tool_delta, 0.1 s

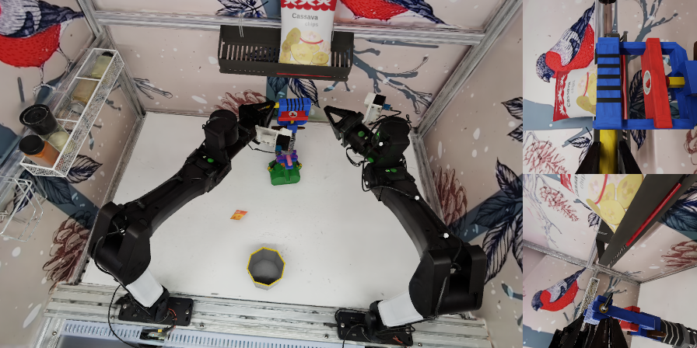R 183 568 546, -62 -2 79, 28 93 24, 0. L 31 569 560, 63 1 78, 1 100 -1, 13. Camera 935, 1 85 53, 100 -1 0

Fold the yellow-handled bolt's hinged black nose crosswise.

R506502510498501467500 L500500500500500500487
